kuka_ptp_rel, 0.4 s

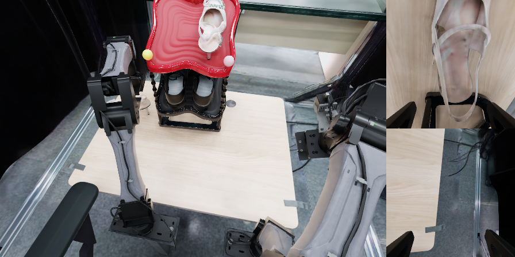R joints -25 58 72 -68 0 -34, 227 -278 251, 52 -22 -83, 9 -95 31, 92. L joints 20 129 124 -79 2 -79, 436 334 113, 10 1 -99, 98 14 10, 91. Camera -121 0 700, 60 11 -79, 18 -98 0

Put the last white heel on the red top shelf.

R: GRIP(92.0)
L: PTP_REL {A1 -0.27, A2 1.48, A3 -8.20, A4 8.87, A5 -0.01, A6 -0.15}
L: GRIP(91.9)
